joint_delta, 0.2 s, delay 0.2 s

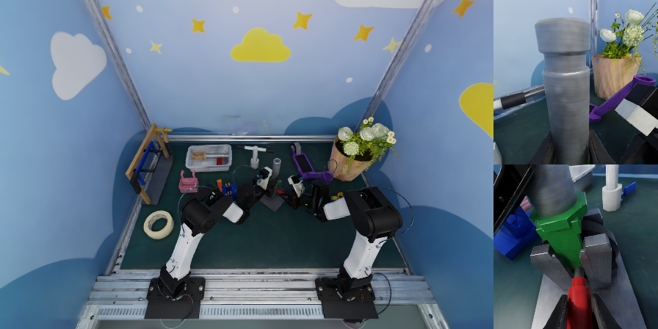R joints 11 107 35 41 -39 -5, 375 -120 57, 53 75 -39, 72 -64 -25, 20. L joints -42 126 56 75 1 0, 411 -71 153, 72 -68 11, -68 -73 0, 31. Camera -142 54 870, 65 0 -76, 0 -100 0

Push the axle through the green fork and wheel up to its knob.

R517521528502513516495 L501500500500500499489
